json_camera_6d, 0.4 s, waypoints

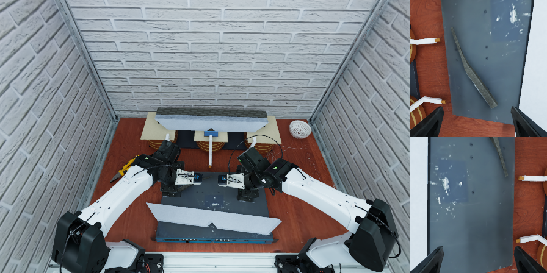R 129 191 807, -31 37 88, 5 -91 40, 82. L -96 178 812, 30 39 87, -7 92 -39, 82. Camera 890, 1 -63 -78
{"right": {"position": [0.129, 0.191, 0.807], "rotation": [-0.949, -0.166, -0.267, 0.047, -0.914, 0.402], "gripper": 0.082}, "left": {"position": [-0.096, 0.178, 0.812], "rotation": [0.952, -0.051, -0.301, -0.074, 0.918, -0.391], "gripper": 0.082}}

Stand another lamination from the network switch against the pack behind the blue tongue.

{"right": {"position": [0.140, 0.300, 0.790], "rotation": [-0.929, -0.299, -0.218, 0.106, -0.779, 0.618], "gripper": 0.069}, "left": {"position": [-0.080, 0.279, 0.804], "rotation": [0.939, -0.121, -0.322, -0.105, 0.792, -0.602], "gripper": 0.069}}
